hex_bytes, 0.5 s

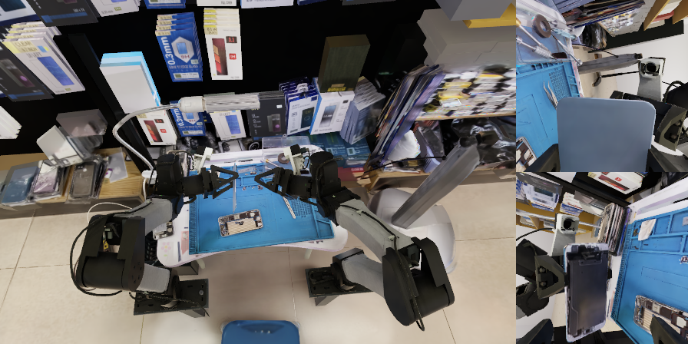R 4 739 409, -90 31 32, 39 89 24, 81. L -93 752 425, 95 17 27, 23 -96 -17, 66. Camera 920, -2 86 51, 100 2 0

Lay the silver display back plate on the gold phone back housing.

8178AE6E45236C94961BD73E74383A9EC5CAAD7646
